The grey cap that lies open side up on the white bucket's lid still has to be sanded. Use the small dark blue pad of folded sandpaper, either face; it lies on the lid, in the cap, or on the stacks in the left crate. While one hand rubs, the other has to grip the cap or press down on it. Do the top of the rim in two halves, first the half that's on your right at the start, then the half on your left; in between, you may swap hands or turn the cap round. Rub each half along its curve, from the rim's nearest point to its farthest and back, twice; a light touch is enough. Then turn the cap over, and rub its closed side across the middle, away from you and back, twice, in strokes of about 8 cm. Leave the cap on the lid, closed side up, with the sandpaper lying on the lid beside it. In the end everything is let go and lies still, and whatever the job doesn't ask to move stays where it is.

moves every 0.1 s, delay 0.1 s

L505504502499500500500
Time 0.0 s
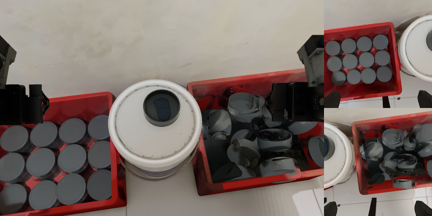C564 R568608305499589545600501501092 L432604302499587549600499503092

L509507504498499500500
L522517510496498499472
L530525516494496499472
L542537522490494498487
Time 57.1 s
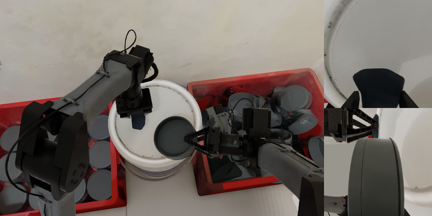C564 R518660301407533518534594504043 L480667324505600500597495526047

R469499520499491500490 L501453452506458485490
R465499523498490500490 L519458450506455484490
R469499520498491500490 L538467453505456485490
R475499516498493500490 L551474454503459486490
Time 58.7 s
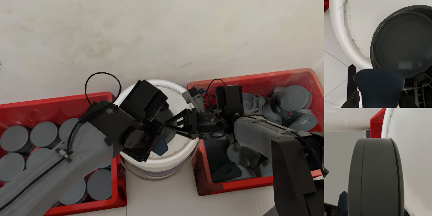C564 R504660312405532504533594508043 L494648298521596521547472584047

hold
L505503502498498499490
L509506504496495499490
L513511506495493498490
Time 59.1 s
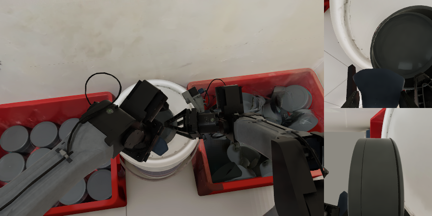C564 R504660312405532504533594508043 L494648298520596521546472584047

L517516508494493498490
L516515508496495498490
L514513507497497498490
L511508505499499498490
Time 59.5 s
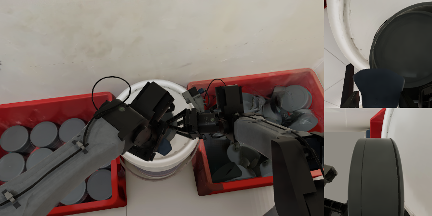C564 R504660312405532504533594508043 L497653299519597518541475588047

L509507503
L506506501
L504506501
L504506501
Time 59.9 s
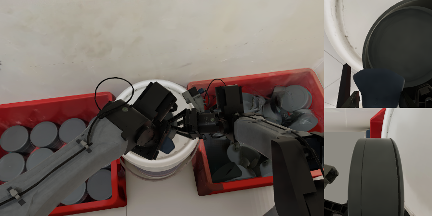C564 R504660312405532504533594508043 L498653300520596520540474588047

L504506501
L504506501
L504504501
R499498499 L503502501
R499497498 L502501501
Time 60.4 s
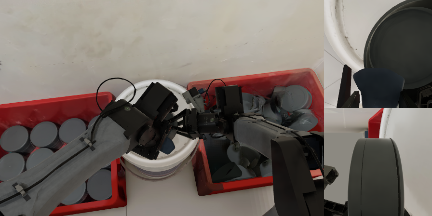C564 R504661312406534505534594508043 L499655300519596518540475588046

R499496498 L502500500
R499496498 L502499500
R499496498
R499496498
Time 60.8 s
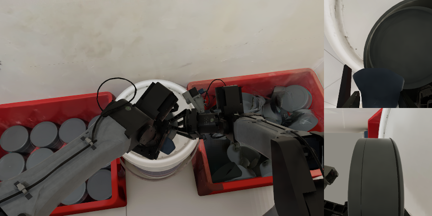C564 R504661312406534505535594508043 L499655300519596518540476588046

R499496498
R499496498
R499497499
R499497499 L499502500
R499497499 L497504500501502500490
R499497499 L490506499503507500490
R499497499 L483509497505512500490
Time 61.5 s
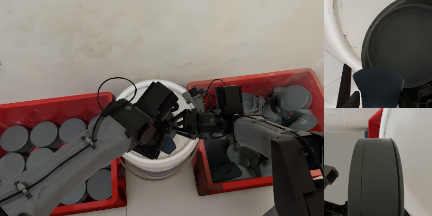C564 R504661312406534505534594508043 L500655300521596518540475588046

R499497499 L472513497507519500490
R499497499 L462515499509524502490
R499497499 L455517507510529503490
R500498499 L455518513511534503490
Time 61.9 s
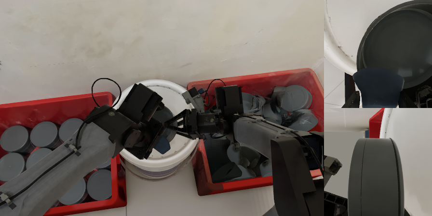C564 R504661312406533504534594509043 L495656302530593522552465578046

R500498500 L462515520512538502490
R500498500 L469513524512541502490
L481511529511544502490
L491506535511546501490
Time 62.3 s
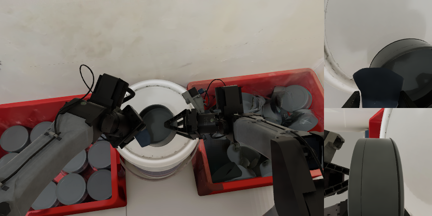C564 R504661312406534504534594508043 L484659309539590520573457554046

R500497499 L501499538513549501490
R499496498 L508494539514551501490
R499496498 L518490536515552501490
R499496498 L525488533516553501490
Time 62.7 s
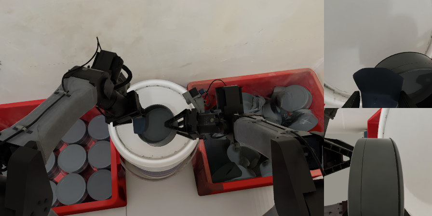C564 R504661312406534505535594506043 L484659321543590505589456515046

R499497499 L530488522516553502490
L536489514517553502490
L534492505515549504490
R500501503503500498490 L530496500513545505490
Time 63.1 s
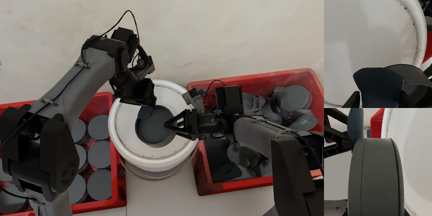C564 R504660311405532503532595505043 L492654328541591495585460465046

R500502503503500498490 L520501498510535507490
R500502504503501498490 L512504499508527508490
R500502504503501498490 L500507499505515508490
R501502504502501498490 L491510500502506508490
